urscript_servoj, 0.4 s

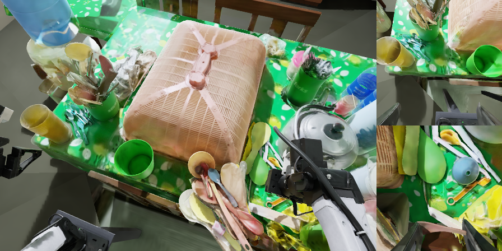R joints 14 101 86 -66 3 12, 352 -231 142, 17 1 -99, 3 -100 0, 51. L joints 53 66 90 -93 27 49, 178 423 314, 56 -1 -83, 0 -100 1, 92. Camera 153 -18 768, 43 16 -89, 34 -94 0
servoj([0.2397, 1.7589, 1.4946, -1.1459, 0.0457, 0.2074]) # right
rq_move(112) # right
servoj([0.9337, 1.1596, 1.5772, -1.6196, 0.4796, 0.8495]) # left
rq_move(0) # left

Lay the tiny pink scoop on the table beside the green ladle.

servoj([0.2153, 1.8380, 1.3143, -0.9333, 0.0009, 0.1625]) # right
rq_move(116) # right
